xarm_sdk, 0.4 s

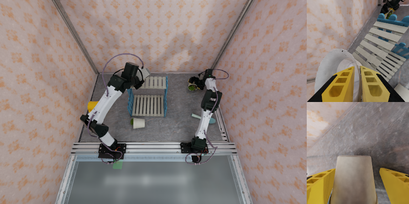R 576 -385 36, 48 35 -81, -22 -84 -49, 93. L 383 80 345, 68 -32 -66, -68 -60 -42, 11. Camera -160 -4 985, 50 0 -87, 0 -100 -1
right.set_servo_cartesian([575.6, -385.3, 36.2, -148.7, -19.3, -25.8])
right.set_gripper_position(850)
left.set_servo_cartesian([383.0, 80.1, 345.2, -147.8, -38.7, -70.4])
left.set_gripper_position(97)

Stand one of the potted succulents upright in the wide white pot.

right.set_servo_cartesian([578.0, -387.6, 42.7, -149.1, -20.6, -26.3])
left.set_servo_cartesian([381.1, 79.3, 347.2, -147.7, -38.9, -70.9])
left.set_gripper_position(4)
